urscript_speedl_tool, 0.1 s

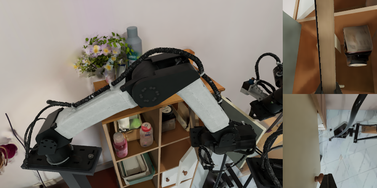R 403 470 447, -14 92 36, 94 1 34, 0. L 198 526 424, -1 65 76, -100 2 -4, 11. Camera 698, -3 60 80, 100 5 0

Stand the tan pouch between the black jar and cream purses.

speedl(in_tool([0.000, 0.000, 0.000, 0.00, 0.00, 0.00]), a=5) # right
rq_move(255) # right
speedl(in_tool([-0.006, -0.022, 0.011, -0.09, -0.04, -0.09]), a=5) # left
rq_move(255) # left
